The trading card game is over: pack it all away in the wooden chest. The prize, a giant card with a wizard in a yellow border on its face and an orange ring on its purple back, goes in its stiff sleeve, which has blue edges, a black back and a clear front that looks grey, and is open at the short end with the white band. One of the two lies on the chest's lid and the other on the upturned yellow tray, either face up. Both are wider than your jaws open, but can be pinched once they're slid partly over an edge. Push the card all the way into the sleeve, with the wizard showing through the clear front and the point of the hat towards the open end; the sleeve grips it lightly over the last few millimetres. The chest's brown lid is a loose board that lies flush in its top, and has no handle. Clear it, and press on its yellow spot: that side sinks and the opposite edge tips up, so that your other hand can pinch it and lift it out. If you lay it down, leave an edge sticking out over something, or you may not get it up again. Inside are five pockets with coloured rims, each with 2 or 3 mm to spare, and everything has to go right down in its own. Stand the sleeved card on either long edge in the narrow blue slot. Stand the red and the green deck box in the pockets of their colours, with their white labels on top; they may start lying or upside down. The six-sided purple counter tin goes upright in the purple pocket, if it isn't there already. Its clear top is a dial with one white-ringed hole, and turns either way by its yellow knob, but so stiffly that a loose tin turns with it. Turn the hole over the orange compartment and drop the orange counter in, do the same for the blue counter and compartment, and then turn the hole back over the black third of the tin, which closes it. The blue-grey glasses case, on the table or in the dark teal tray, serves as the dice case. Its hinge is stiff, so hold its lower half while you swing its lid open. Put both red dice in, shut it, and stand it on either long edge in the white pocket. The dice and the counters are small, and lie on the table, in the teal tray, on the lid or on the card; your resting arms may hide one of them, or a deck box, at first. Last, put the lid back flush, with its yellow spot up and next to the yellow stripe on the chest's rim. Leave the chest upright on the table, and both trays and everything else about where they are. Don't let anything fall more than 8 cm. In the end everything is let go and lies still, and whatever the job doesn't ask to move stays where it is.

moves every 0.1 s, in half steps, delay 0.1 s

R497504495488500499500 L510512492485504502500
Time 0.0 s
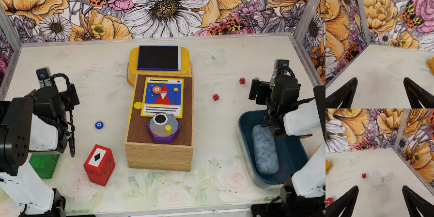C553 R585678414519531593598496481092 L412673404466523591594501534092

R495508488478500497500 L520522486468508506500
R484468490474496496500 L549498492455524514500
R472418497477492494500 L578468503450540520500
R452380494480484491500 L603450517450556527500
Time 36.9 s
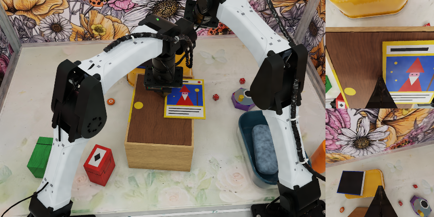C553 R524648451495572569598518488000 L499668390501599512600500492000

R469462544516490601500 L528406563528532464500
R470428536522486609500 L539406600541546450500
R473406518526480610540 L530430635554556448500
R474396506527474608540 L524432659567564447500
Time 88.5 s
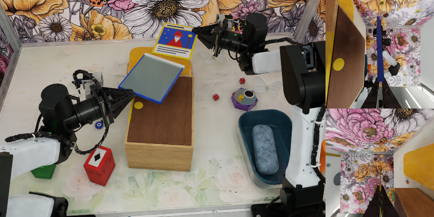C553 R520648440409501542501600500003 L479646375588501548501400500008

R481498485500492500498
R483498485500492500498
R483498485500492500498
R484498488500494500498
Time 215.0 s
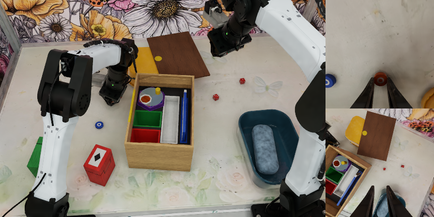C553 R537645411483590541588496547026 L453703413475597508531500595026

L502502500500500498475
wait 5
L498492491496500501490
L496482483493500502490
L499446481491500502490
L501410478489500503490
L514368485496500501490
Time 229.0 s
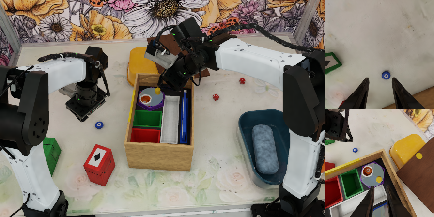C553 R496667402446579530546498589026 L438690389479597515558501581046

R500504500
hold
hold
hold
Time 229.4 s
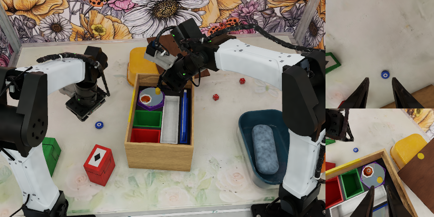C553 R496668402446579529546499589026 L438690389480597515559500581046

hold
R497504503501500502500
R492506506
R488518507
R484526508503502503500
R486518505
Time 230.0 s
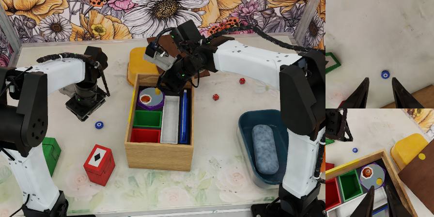C553 R495671403445578529546499589026 L438690389480597515559500581046

R488518505
R491512510
R494514509
R494516507502502499500
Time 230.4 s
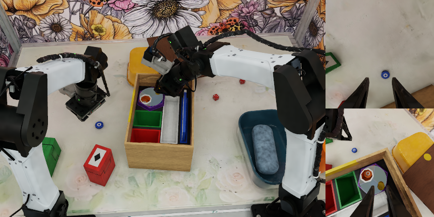C553 R494674403444578529546499589026 L438690389480597515559500581046

R495516505
R496514507
R499508506
R500508506500502498500
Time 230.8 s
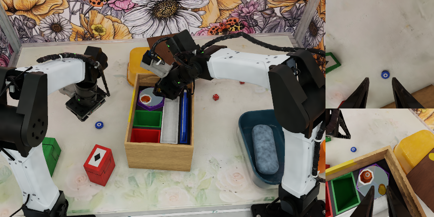C553 R493677402444578529545499589026 L438690389480597515559500581046

R501510504
R501506504
R501502504
R501498504
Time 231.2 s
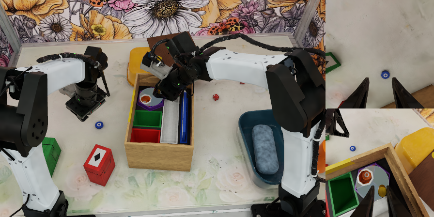C553 R493678402445578528545500589026 L438690389480597515559500581046

R503498505
R503498503
R501498502
R503498503
R503498503
R503498503
R503498503
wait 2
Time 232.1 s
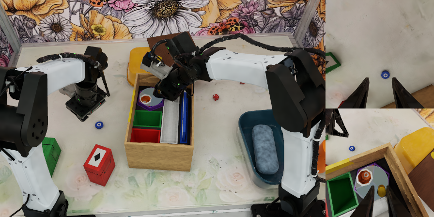C553 R493678403445578529546499589026 L438690389480597515559500581046

hold
hold
R500498500500500500474
R500498500500500500474
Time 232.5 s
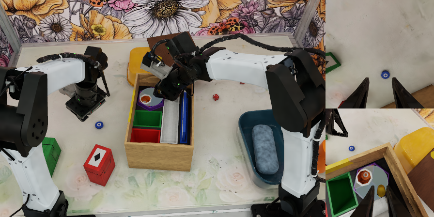C553 R493678403445578529546499589015 L438690389480597515559500581046

R500498500500500500485
R500498500500500500485
R500498500500500500485
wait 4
R498498501
R495498505
R489498510
R482496514
R473496518
R467496518
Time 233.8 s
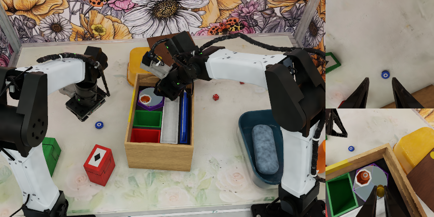C553 R493678404446579529546499589015 L438690389480597515559500581046

R461496515
R458496510
R456496502
R458496496
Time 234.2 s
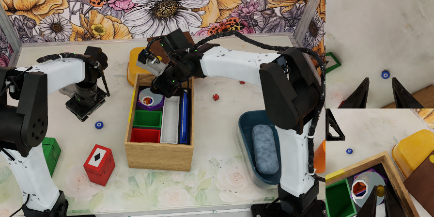C553 R490678406447579530547498588015 L438690389480597515559500581046

R461496492
R462498488499494504490
R461498484499494506490
R460498480499494506490
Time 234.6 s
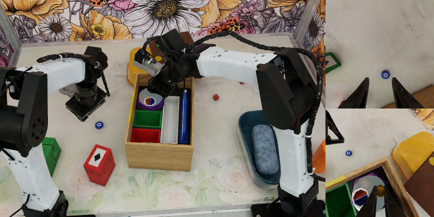C553 R488678406448580532548497587015 L438690389479597515559500581046

R462498480499494506490
R463498476497492505490
R465500477496490507490
R466500477494490507490
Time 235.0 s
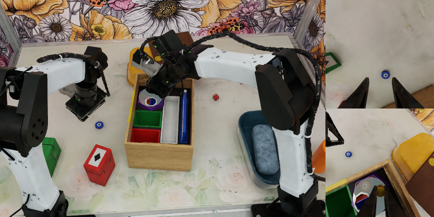C553 R487678406449579533550495587015 L438690389479597515559500581046

R466500477494490507490
R466500477494490507490
R466500477494490507490
R466500477494490507490
R470500478494490507490
R478500482495492505490
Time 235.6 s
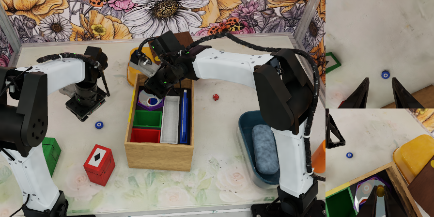C553 R484678404448579532548496588015 L438690389479597515559500581046

R490498489495496505490
hold
R504496507
R504496507
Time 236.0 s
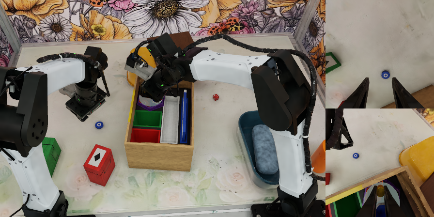C553 R482678402445579529545499589015 L438690389479597515559500581046

R504496507
R504496507
R504496507
R504496507
R504496507
R504498507
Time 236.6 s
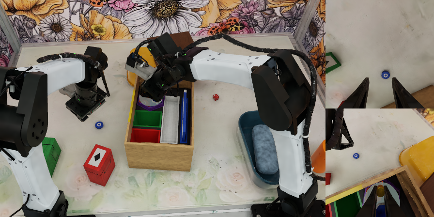C553 R482678402445579528545500589015 L438690389479597515559500581046

R502498507
R503498505
R503498505
R501498504
R501498504
R501498504
R501498504
R503498505
R502498507
R506498510
R508498510
R507498512
R509498513
R507498512
R506498510
R506498510
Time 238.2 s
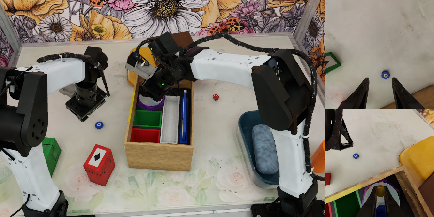C553 R482678402444578528546500589015 L438690389479597515559500581046

R506500510
R508500510
R506500510
R506500510
R506500510
R506502510
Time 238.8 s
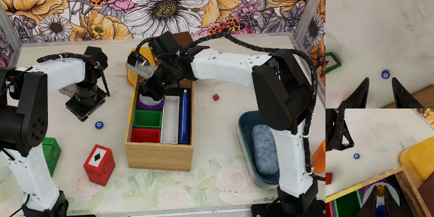C553 R482678402444578527545501590015 L438690389479597515559500581046

R506502508
R504502507
R504502507
R505502505
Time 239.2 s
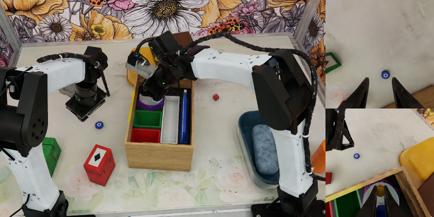C553 R482678403444578527544501590015 L438690389479597515559500581046

R503502505
R503502503
R503502503
R501502502
hold
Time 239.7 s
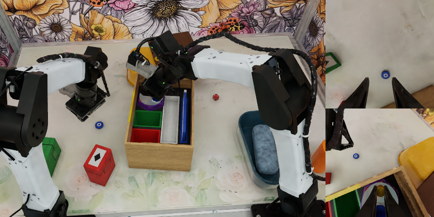C553 R483678403444578528545500590015 L438690389479597515559500581046

hold
hold
hold
hold
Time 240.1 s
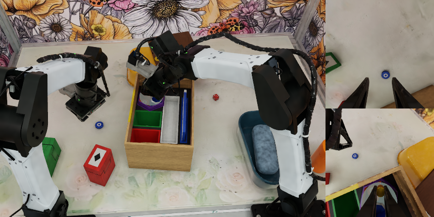C553 R483678403445578528545499589015 L438690389479597515559500581046

hold
R502502500
R505502503
R509502504
R513502505
R512502503
R510502500
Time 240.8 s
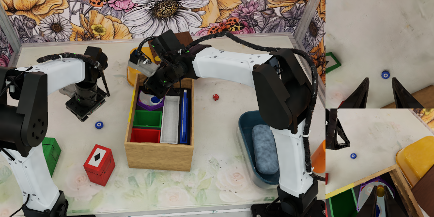C553 R484678405445578529546499589015 L438690389479597515559500581046

R507502496
R505502495
R505502495
R505502495
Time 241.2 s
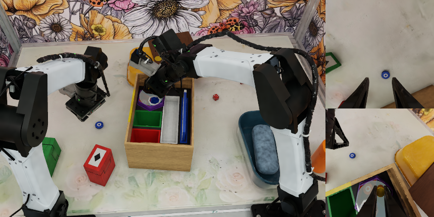C553 R485678405445578529546499589015 L438690389479597515559500581046

R505502495
R505502495
R503502495
R501502494
R500500492
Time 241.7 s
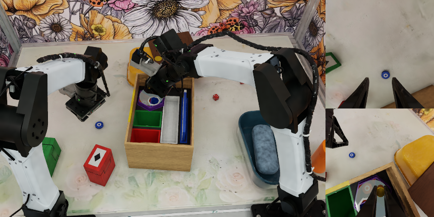C553 R485678406445578529546499589015 L438690389479597515559500581046

R500498492
R500498492
R500498492
R500498494
